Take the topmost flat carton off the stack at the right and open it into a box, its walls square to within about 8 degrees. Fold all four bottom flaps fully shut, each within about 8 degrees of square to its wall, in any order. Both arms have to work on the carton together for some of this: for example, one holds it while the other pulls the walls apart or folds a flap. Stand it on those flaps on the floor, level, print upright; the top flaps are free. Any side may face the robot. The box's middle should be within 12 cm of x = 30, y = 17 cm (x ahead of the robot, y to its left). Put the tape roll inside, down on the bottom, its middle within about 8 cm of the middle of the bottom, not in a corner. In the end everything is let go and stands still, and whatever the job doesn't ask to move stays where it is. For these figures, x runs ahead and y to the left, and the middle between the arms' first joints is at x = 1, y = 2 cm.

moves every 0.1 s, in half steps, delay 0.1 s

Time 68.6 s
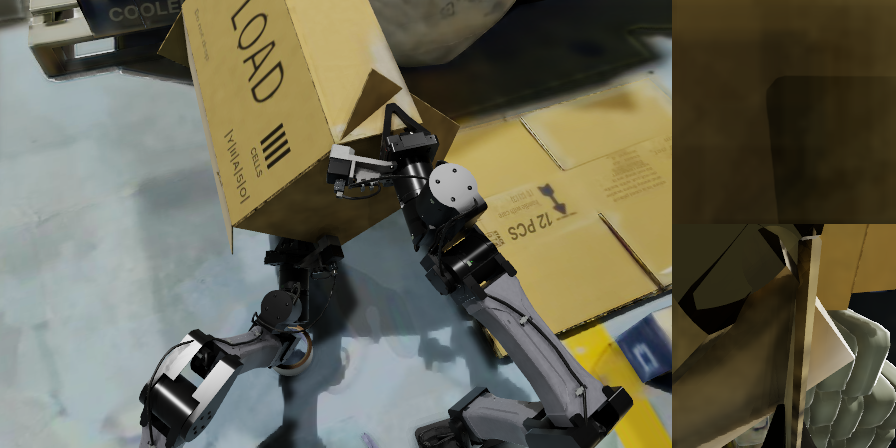C558 R518631384478483596501401483004 L481709385501465594569568525000

R504478495507500506497 L507504454492496500500
R504478495508500507497 L504510438488492499500
R504478495508500507497 L503492420490488493500
R504478495507500506497 L496462413493484488500
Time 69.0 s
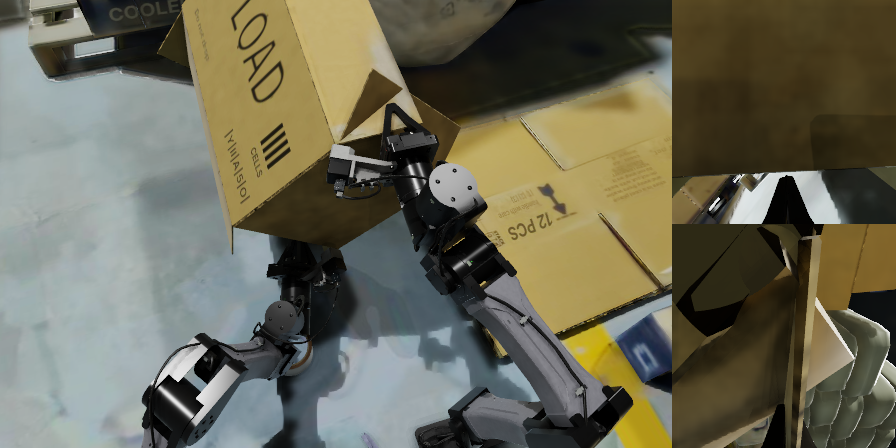C558 R518631384478483596501401483004 L483719377500475597565573519000

R504478495507500506497 L486452421496482484500
R504478495507500506497 L474452419496482480500
R503480497507500506497 L466458419493482475500
R503484497507500504497 L466462438495486475500
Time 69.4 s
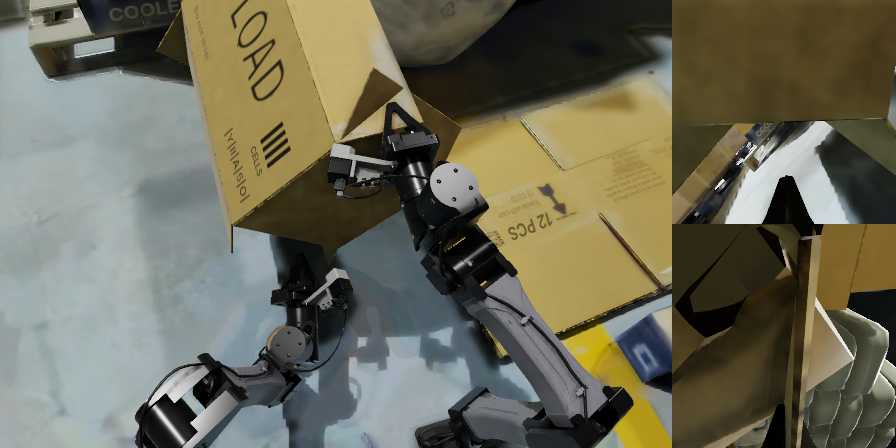C558 R518630383478483596501402482004 L482717366492480598566572520000

R502486499507500504497 L460446446498492466500
R501486498507500504497 L451442448497496460500
R501486498507500504497 L456448458498500464500
R501486498507500504497 L459440455500504458500
